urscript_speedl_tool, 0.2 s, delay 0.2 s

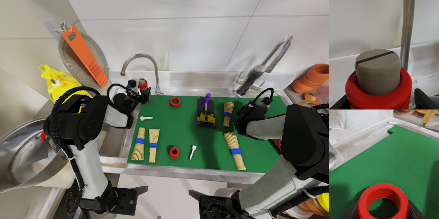R 477 519 323, 72 41 56, 61 0 -79, 55. L -135 441 457, 42 -4 91, 91 2 -42, 72. Camera 556, -3 83 56, 100 3 0

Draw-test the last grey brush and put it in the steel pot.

speedl(in_tool([-0.002, 0.002, 0.003, 0.00, 0.00, 0.00]), a=5) # right
rq_move(216) # right
speedl(in_tool([-0.005, -0.003, 0.001, 0.00, 0.00, 0.00]), a=5) # left
rq_move(61) # left
